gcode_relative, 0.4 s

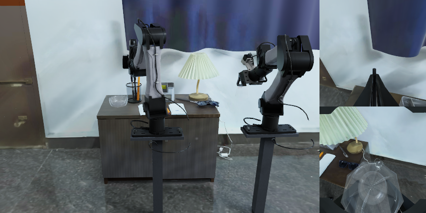R 285 -207 313, 78 21 -59, 26 -97 -1, 60. L 457 350 408, 98 18 4, 18 -98 -5, 8. Camera -1026 257 691, 94 -4 -35, -4 -100 -1

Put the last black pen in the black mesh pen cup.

T1 G91 G1 X0.0 Y0.0 Z0.0 A0.0 B0.0 C0.0 S48.9
T2 G91 G1 X6.1 Y4.1 Z-29.1 A0.1 B0.0 C0.0 S5.6
